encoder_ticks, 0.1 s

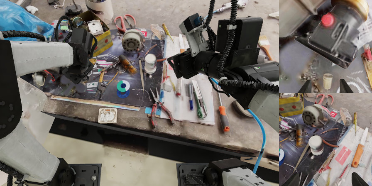R joints 9 70 46 -16 -15 -12, 349 -132 182, 69 37 -62, 47 -88 0, 71. L joints -7 111 63 -27 -26 -57, 388 258 18, 29 41 -87, 81 -59 -1, 39. Camera 55 -4 558, 41 0 -91, -1 -100 0
2146,2843,2575,1865,1873,1906,71,1967,3308,2763,1743,1752,1398,39

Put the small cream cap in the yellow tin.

2146,2843,2575,1865,1873,1906,71,1962,3316,2764,1748,1753,1397,40
